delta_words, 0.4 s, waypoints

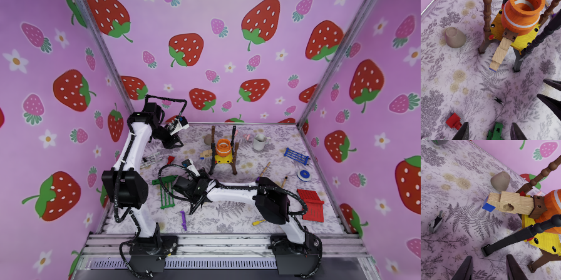R -56 748 423, 4 47 88, 85 -48 21, 32. L -152 629 512, 52 82 25, 47 -4 -88, 39. Camera 882, -1 77 64, 100 1 0

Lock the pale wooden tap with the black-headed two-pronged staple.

R left 42 down 20 away 3 tipaway 3 cw 11 tipleft 15 close 1 L left 20 up 48 near 22 tipaway 1 ccw 12 tipleft 1 open 1
